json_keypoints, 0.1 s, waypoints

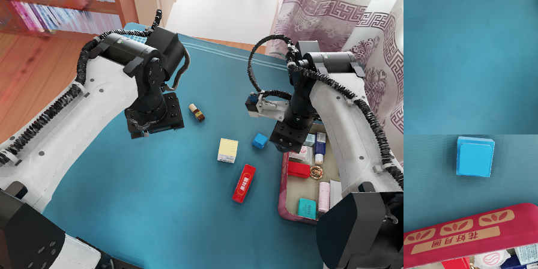R 414 -97 111, 1 -5 -100, 98 -18 2, 75. L 315 184 162, 6 -1 -100, 51 -86 4, 59. Camera 94 18 699, 40 13 -91, 30 -95 0
{"right": {"points": [412.6, -91.0, 230.5, 366.7, -88.2, 109.8, 460.5, -105.8, 111.5]}, "left": {"points": [307.5, 185.5, 281.9, 335.2, 150.4, 163.7, 294.8, 218.5, 160.6]}}

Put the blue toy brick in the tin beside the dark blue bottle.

{"right": {"points": [422.3, -59.6, 228.4, 380.9, -50.7, 108.8, 461.0, -71.2, 108.1]}, "left": {"points": [288.7, 231.6, 290.2, 326.9, 199.9, 173.8, 280.9, 265.7, 168.6]}}
